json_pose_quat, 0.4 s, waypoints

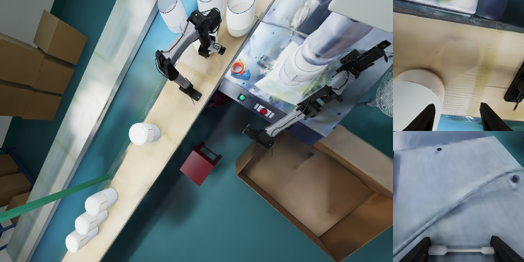R 668 -461 13, 78 -18 -60, -23 -97 -1, 73. L 251 260 169, -1 0 -100, -98 -18 1, 57. Camera -46 -136 969, -18 21 -96, 55 -78 -28
{"right": {"position": [0.668, -0.461, 0.013], "rotation": [0.049, 0.887, -0.107, 0.447], "gripper": 0.073}, "left": {"position": [0.251, 0.260, 0.169], "rotation": [0.002, 0.768, -0.641, -0.006], "gripper": 0.057}}

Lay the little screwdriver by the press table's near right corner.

{"right": {"position": [0.579, -0.486, 0.092], "rotation": [0.067, 0.888, -0.143, 0.431], "gripper": 0.055}, "left": {"position": [0.250, 0.260, 0.169], "rotation": [0.003, 0.768, -0.641, -0.007]}}
